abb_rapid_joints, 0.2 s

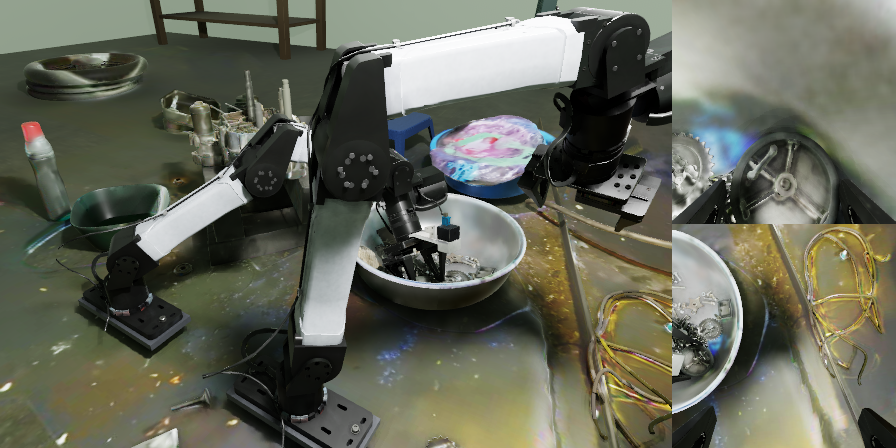R joints -49 98 107 -75 -18 -35, 295 -447 289, 48 -8 -87, -17 -98 -1, 95. L joints -39 152 131 -59 40 67, 349 -238 41, -30 -58 -76, -93 37 8, 77. Camera -295 -432 565, 73 45 -52, 53 -85 0
T_ROB_R: MoveAbsJ [-48.5,98.5,106.8,-74.9,-17.7,-35.1], vmax, fine, tool0;
T_ROB_R: g_MoveTo 94.6;
T_ROB_L: MoveAbsJ [-39.2,152.1,131.3,-58.5,39.8,66.6], vmax, fine, tool0;
T_ROB_L: g_MoveTo 77.0;

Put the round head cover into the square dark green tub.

T_ROB_L: MoveAbsJ [-39.3,153.2,132.0,-59.8,41.4,66.8], vmax, fine, tool0;
T_ROB_L: g_MoveTo 66.0;
